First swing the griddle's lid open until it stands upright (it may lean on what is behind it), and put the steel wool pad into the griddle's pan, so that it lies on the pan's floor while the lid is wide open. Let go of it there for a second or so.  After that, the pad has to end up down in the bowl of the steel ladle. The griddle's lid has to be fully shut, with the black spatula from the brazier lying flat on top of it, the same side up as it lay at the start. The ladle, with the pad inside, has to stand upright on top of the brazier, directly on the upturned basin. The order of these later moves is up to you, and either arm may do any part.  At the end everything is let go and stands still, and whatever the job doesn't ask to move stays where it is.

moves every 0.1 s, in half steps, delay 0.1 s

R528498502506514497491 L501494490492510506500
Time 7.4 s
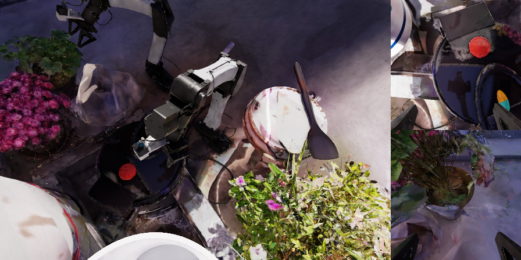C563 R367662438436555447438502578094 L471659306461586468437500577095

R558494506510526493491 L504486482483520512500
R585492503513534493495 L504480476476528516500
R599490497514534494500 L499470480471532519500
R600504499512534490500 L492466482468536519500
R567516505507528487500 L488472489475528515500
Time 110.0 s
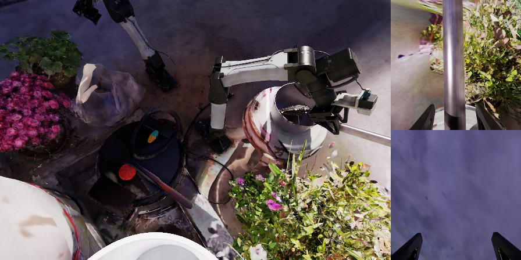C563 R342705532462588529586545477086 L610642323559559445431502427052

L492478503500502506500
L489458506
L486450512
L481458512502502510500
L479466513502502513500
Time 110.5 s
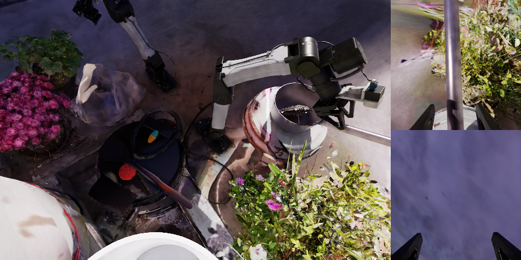C563 R342705532462588529586545477086 L609633323561556444431503428052

L480492509502502516500
L483514506503502517500
L487528502503500517500
L494522500502500513500
L499516501502500510500
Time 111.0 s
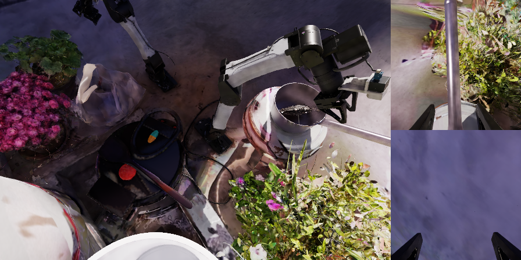C563 R342705532462588529586545477086 L607628325559558444430502428052

L500516500502500510500
L500512500502500507500
L500508500
hold
hold
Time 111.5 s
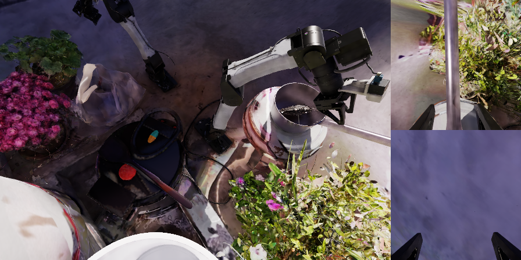C563 R342705532462588529586545477086 L607630325556561444430499428052

hold
hold
hold
hold
hold
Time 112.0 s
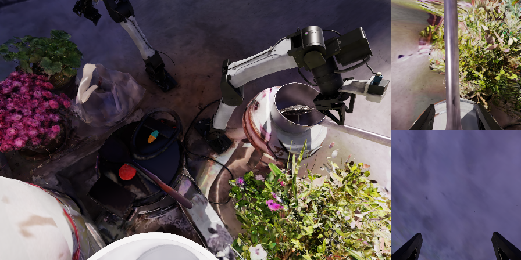C563 R342705532462588529586545477086 L607630325556561444430499428052

hold
hold
hold
hold
hold
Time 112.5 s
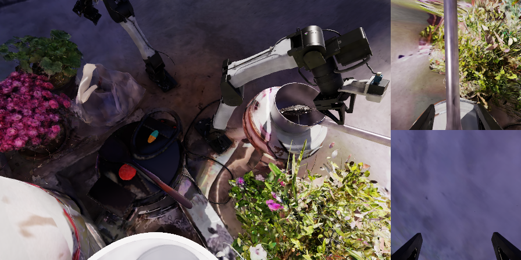C563 R342705532462588529586545477086 L607630325556561444430499428052

hold
hold
hold
hold
hold
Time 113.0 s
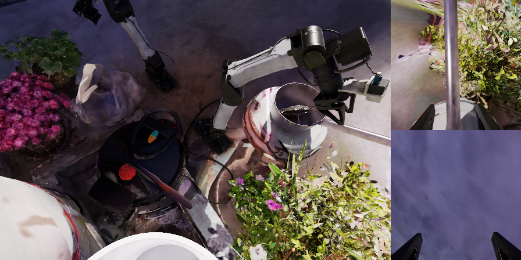C563 R342705532462588529586545477086 L607630325556561444430499428052

done
